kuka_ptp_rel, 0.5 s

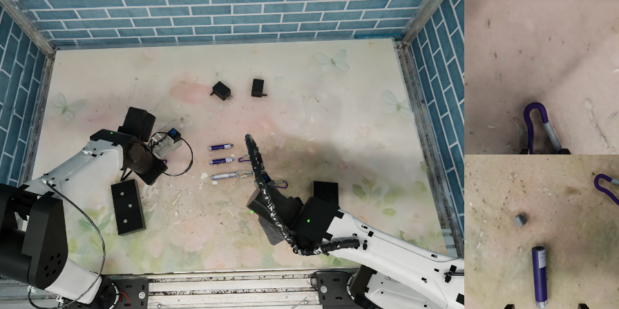R joints 55 77 46 -47 8 27, 163 -111 70, 22 10 -97, 45 -89 1, 40. L joints -16 103 60 -40 4 28, 313 200 16, 10 -10 -99, -71 -70 0, 20. Camera 52 -13 828, 35 0 -94, -3 -100 -2

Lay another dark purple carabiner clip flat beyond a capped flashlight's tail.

R: GRIP(40.5)
L: PTP_REL {A1 -8.62, A2 6.92, A3 17.87, A4 -11.40, A5 0.30, A6 2.87}
L: GRIP(0.0)
